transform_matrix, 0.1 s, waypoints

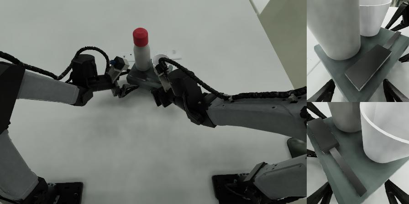R 356 -62 50, 69 36 -62, 52 -85 8, 84. L 400 55 46, 35 -87 -35, -93 -37 -2, 79. Camera 54 -5 554, 43 -4 -90, -4 -100 2
right matrix: 0.502 0.516 0.694 0.356 0.374 -0.853 0.364 -0.062 0.780 0.076 -0.622 0.050; gripper: 0.084
left matrix: 0.116 -0.930 0.349 0.400 -0.331 -0.368 -0.869 0.055 0.936 -0.015 -0.351 0.046; gripper: 0.079

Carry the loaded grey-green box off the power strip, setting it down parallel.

right matrix: 0.402 0.639 0.656 0.319 0.401 -0.767 0.502 -0.035 0.823 0.062 -0.564 0.095; gripper: 0.081
left matrix: 0.025 -0.945 0.328 0.332 -0.279 -0.321 -0.905 0.022 0.960 -0.069 -0.272 0.093; gripper: 0.076
